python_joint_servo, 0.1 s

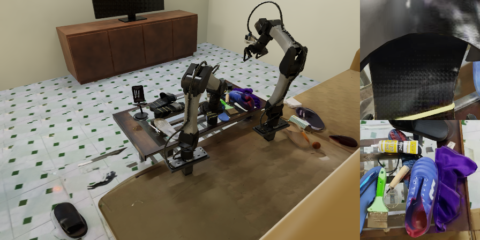R joints -12 78 99 -82 -7 -11, 287 -321 318, 49 2 -87, 1 -100 -1, 93. L joints -59 97 58 -32 -13 -35, 217 -5 55, 36 -15 -92, -37 -93 1, 71. Camera -754 717 826, 73 -39 -56, -47 -88 -1
right.servo_j([-0.217, 1.364, 1.730, -1.434, -0.124, -0.194])
right.gripper.move(0.093)
left.servo_j([-1.032, 1.702, 1.012, -0.561, -0.233, -0.616])
left.gripper.move(0.071)

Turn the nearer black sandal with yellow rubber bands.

left.servo_j([-1.083, 1.781, 1.138, -0.674, -0.365, -0.933])
left.gripper.move(0.054)
